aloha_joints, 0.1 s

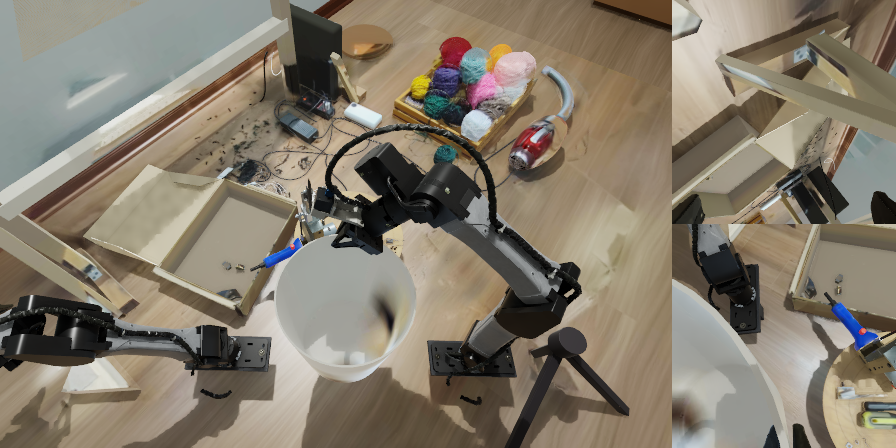R joints 56 93 116 -78 -25 -21, 147 30 473, -6 67 -74, 99 -5 -13, 8. L joints 102 124 118 -88 40 -28, 22 727 293, 64 8 -77, 56 64 53, 93. Camera -169 21 1076, 51 2 -86, 2 -100 -1
[1.779, 2.162, 2.060, -1.538, 0.693, -0.486, 1.00, 0.971, 1.621, 2.027, -1.369, -0.440, -0.359, 0.08]

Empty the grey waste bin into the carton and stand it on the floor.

[1.779, 2.162, 2.060, -1.538, 0.693, -0.486, 1.00, 0.970, 1.621, 2.015, -1.365, -0.425, -0.365, 0.00]
